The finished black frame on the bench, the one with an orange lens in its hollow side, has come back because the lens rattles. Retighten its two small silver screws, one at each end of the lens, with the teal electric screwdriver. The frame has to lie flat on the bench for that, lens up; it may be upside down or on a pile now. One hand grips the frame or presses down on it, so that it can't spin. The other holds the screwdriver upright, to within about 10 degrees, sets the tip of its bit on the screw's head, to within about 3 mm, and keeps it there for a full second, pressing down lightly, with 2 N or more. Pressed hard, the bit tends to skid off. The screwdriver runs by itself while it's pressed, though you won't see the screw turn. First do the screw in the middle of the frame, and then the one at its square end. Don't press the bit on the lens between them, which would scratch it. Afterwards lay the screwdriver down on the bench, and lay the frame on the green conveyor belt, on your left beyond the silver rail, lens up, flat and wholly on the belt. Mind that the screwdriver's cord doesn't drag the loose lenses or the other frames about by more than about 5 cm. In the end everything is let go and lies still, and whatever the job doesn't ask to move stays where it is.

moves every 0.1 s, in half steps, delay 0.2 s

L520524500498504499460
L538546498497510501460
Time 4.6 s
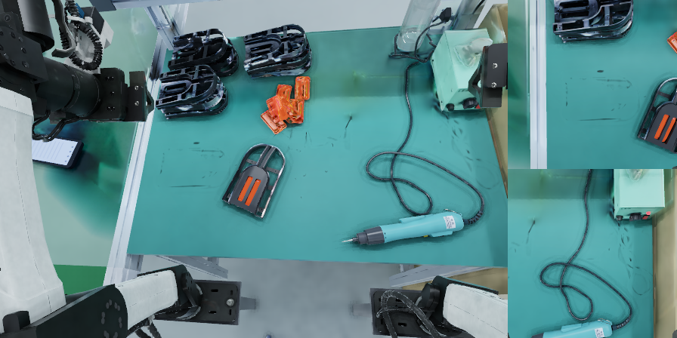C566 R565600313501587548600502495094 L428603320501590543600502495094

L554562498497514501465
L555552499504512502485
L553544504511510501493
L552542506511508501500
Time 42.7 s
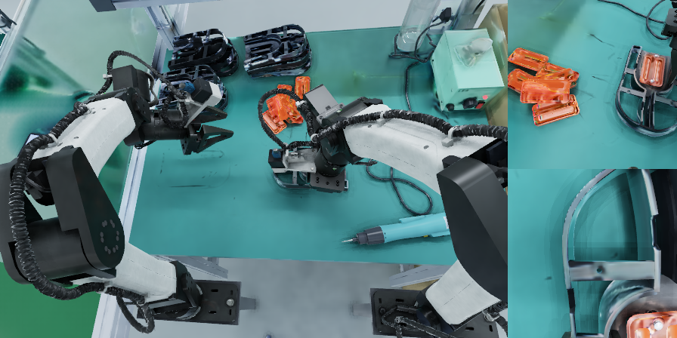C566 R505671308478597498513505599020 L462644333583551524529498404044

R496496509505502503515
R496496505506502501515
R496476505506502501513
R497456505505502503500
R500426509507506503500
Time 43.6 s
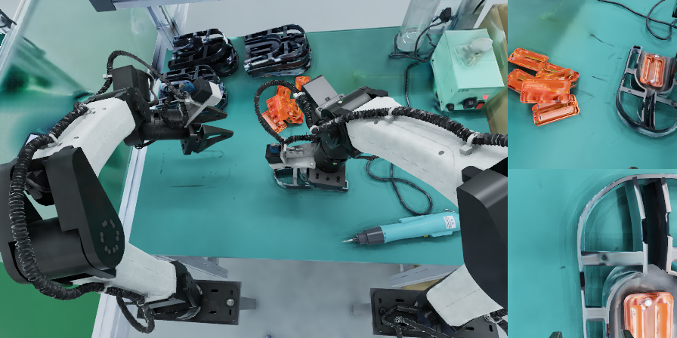C566 R504662308477597499513505599033 L462644333583551524529498404044

R528464487492554498515 L505504498
R530472492495560497500 L511506494500504500500
R531480494496562498500 L518510490
R535490492496566498500 L521516488500506500500
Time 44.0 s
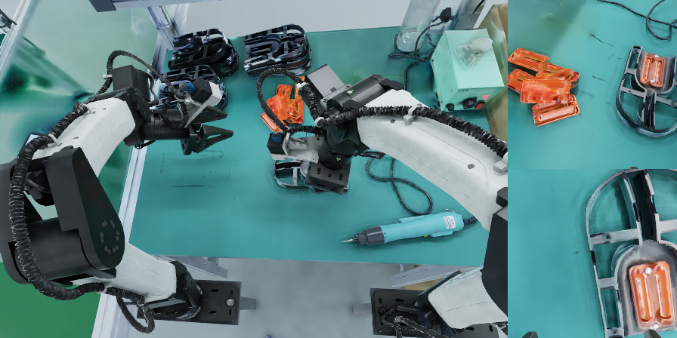C566 R506655305478597498528509596061 L463644333583551524529498404044

R540498490495566497500 L523520484498506499500
R540500490494566495500 L522522486498506499500
R538500493494566495500 L523522484496506498500
R539500492495568496500 L523520484496506498500
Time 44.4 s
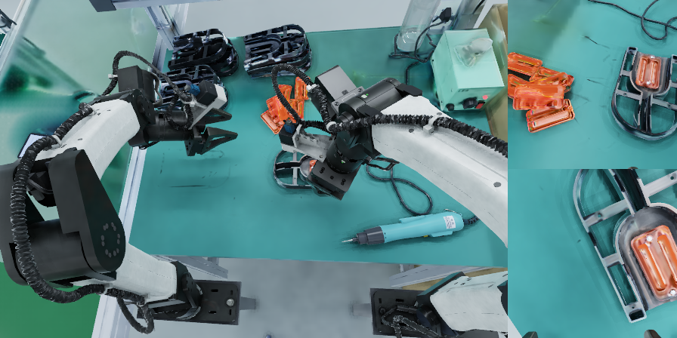C566 R509653302477597499553513584061 L465645331583551522526499403044

R540502490495568496500 L523520484496506500500
R540500490495568496500 L523522484496506500500
R538500493496566494500 L523522484496504500500
R539502492494566493500 L521524483496504500500
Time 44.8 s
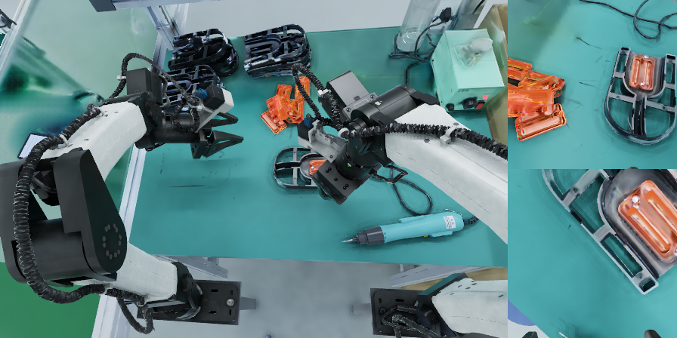C566 R513653299479598499575517564062 L468646330584551519522500402044

R539502492494566493500 L521524483496504500500
R540502490494566493500 L520522485
R540502490496568494500 L520522485497504501500
R541504488496568494500 L520522485496504500500
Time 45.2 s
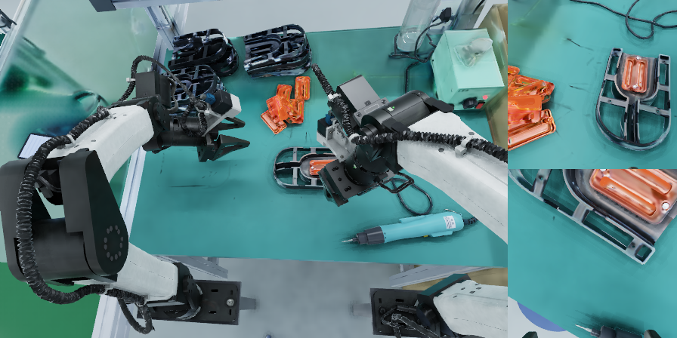C566 R516653296480598499590519540062 L471648328585551516519499402044

R541504488494566493500 L519522487497506501500
R542504491494566493500 L520524485496506500500
R542504491494566493500 L521526483496504500500
R541504488494566493500 L521528483496504500500
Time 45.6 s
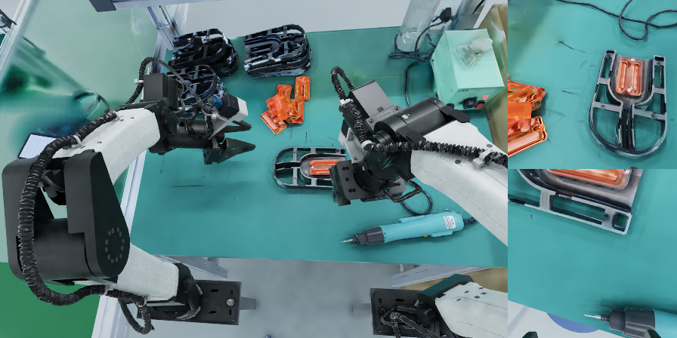C566 R520652294481598499597519512062 L474649327585550514516500401044

R542504486494566493500 L521528483495504502500
R542504486494566493500 L519526487496504500500
R542506486493566492500 L520526485495504502500
R542506486493566492500 L518530484495504502500
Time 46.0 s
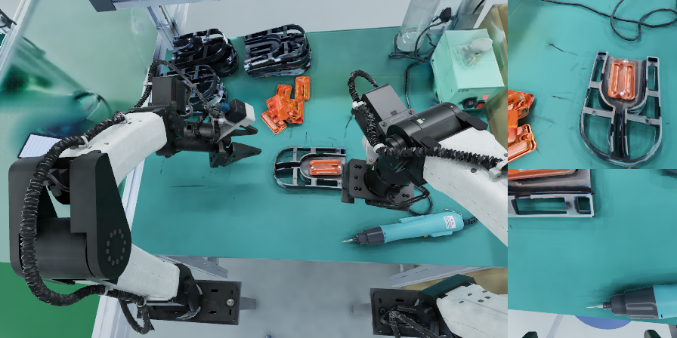C566 R524652291482598499597518483062 L477651325586550512513500401044

R542506486493566490500 L521530483493504501500
R541508483493566490500 L518532484493504501500
R541506483493564490500 L518532484493504501500
R543508482491564491500 L518534484493504501500
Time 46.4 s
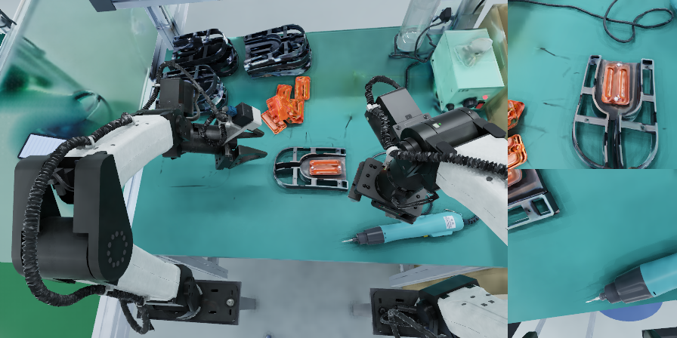C566 R528652288482598498588515455062 L480652323586550509510501401044

R543508482491566491500 L519536482492504503500
R542508480491566491500 L519536482492504503500
R540508479491564491500 L518538484492504503500
R540508479491564491500 L518540484492504503500
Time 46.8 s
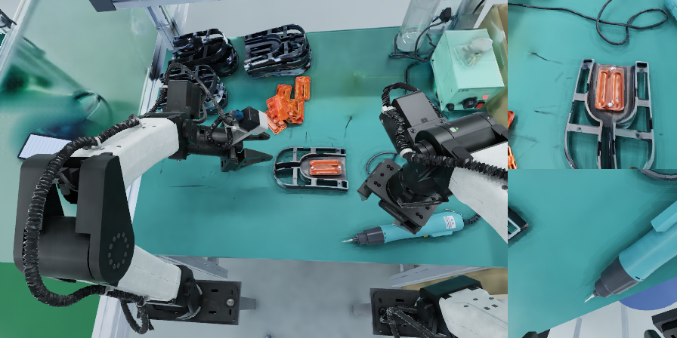C566 R532652286483598497571510431062 L483653322587549507507502400044

R540510479491564491500 L518542484489504504500
R539510476489564491500 L518544484489504504500
R533518480491552491500 L514544484489502504500
R527524484493540492500 L508542486489500504500
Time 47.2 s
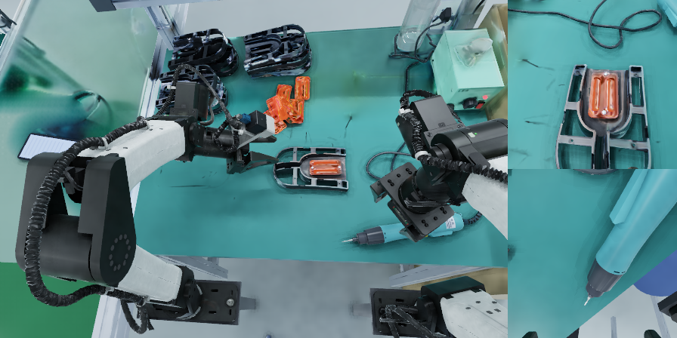C566 R536652283483599497549505413062 L486654321587549505504503400044

R523528488495530491500 L506540487489500504500
R520526494499524493500 L505538489489500504500
R521524498503522493500 L505538489489500506500
R521526503505522494500 L506540487489500506500
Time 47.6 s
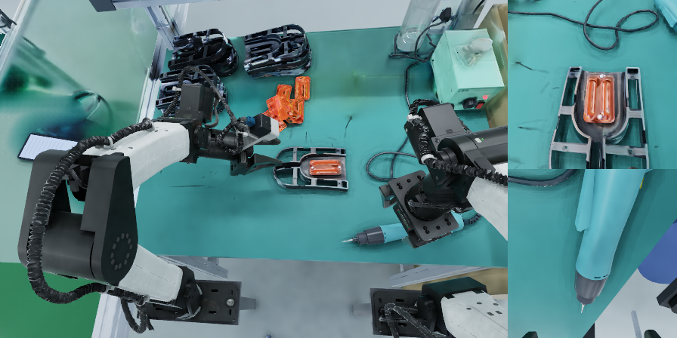C566 R538654280484598493533499406062 L488655320587549504503503400044

R518522508507518494500 L504538486489500506500
R516516514507514494500 L502538490489500506500
R512512517510510493500 L500538491489498506500
R511512514510508493500 L500538491489498506500
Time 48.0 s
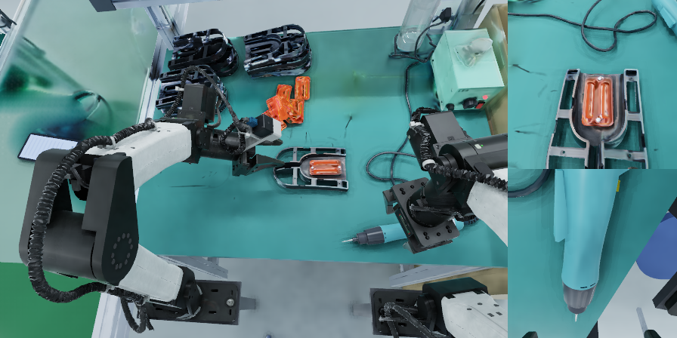C566 R539656278484598491527496404062 L489655319587549503502503400044

R511512514509508495500 L500536491489498506500
R513512515507508494500 L500536491489500506500
R512508512507506494500 L500532491491500505500
R508504510507504494500 L498520495
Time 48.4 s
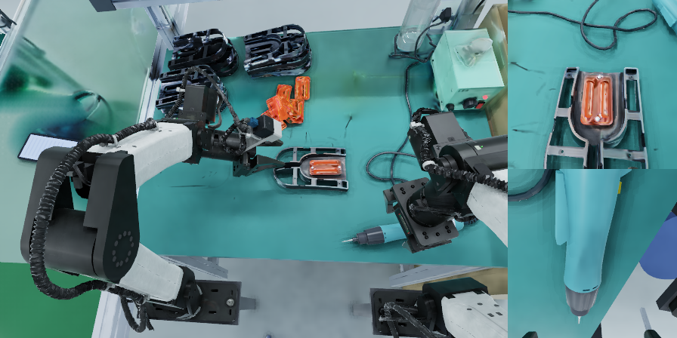C566 R539657279484598493525497403062 L489656319587549502502501400044

R506502505504502495500 L499508497
R504500502
hold
hold
